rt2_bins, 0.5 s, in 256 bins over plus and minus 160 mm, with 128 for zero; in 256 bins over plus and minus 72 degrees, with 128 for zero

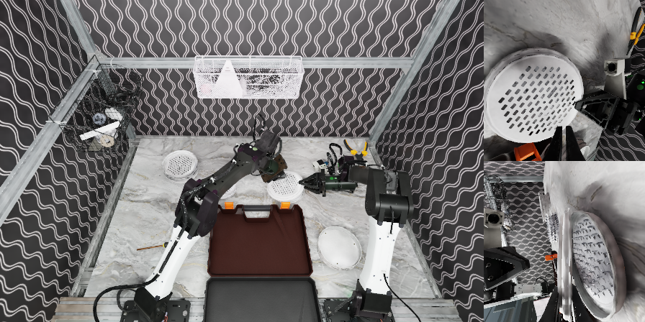R 443 -193 53, 15 95 -26, -8 -25 -96, 12. L 446 -112 106, 19 -61 -77, 22 -73 64, 7. Camera -123 48 879, 64 0 -77, 0 -100 0

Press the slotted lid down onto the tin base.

0 127 121 121 105 132 127 174 126 127 128 128 129 127 238
